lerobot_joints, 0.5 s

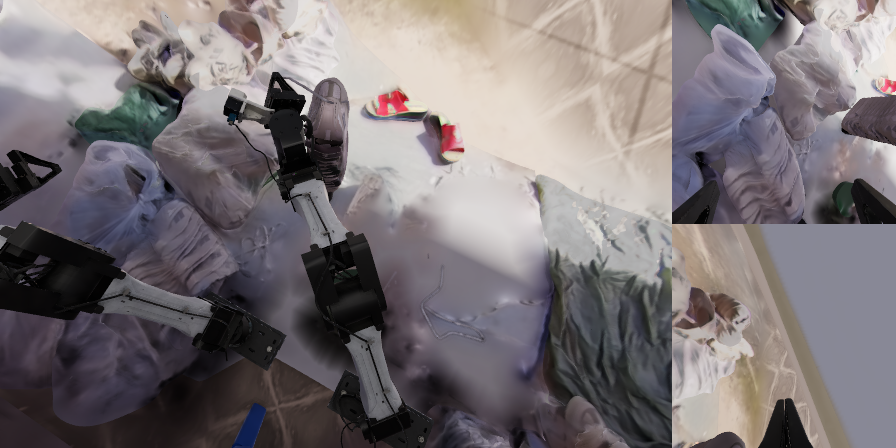R joints 48 138 105 37 7 -70, 480 324 483, 75 65 9, 18 -33 93, 2. L joints 95 116 127 -92 36 40, 69 584 492, 57 16 -81, 68 -65 35, 95. Camera 88 -26 1034, 29 15 -94, 47 -88 0
{"right_j1.pos": 48.2, "right_j2.pos": 137.6, "right_j3.pos": 105.4, "right_j4.pos": 37.0, "right_j5.pos": 7.4, "right_j6.pos": -69.7, "right_grip.pos": 3, "left_j1.pos": 94.5, "left_j2.pos": 116.4, "left_j3.pos": 126.5, "left_j4.pos": -92.0, "left_j5.pos": 35.7, "left_j6.pos": 39.7, "left_grip.pos": 100}

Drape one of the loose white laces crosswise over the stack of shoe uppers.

{"right_j1.pos": 52.5, "right_j2.pos": 156.6, "right_j3.pos": 120.6, "right_j4.pos": 39.0, "right_j5.pos": 14.8, "right_j6.pos": -70.0, "right_grip.pos": 0, "left_j1.pos": 94.5, "left_j2.pos": 116.4, "left_j3.pos": 126.5, "left_j4.pos": -92.0, "left_j5.pos": 35.7, "left_j6.pos": 39.7, "left_grip.pos": 100}
